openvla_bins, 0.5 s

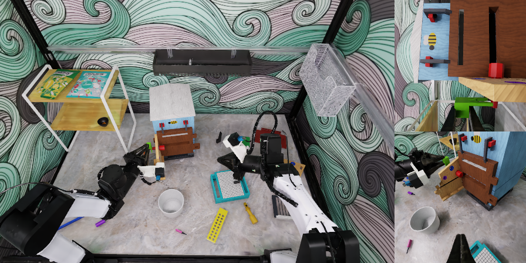R 82 100 783, -83 -4 55, 47 -58 66, 0. L -192 62 850, 37 -72 58, 1 63 78, 15. Camera 885, 0 -65 -76

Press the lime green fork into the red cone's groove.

128 128 128 128 128 128 0 128 117 133 128 128 128 0
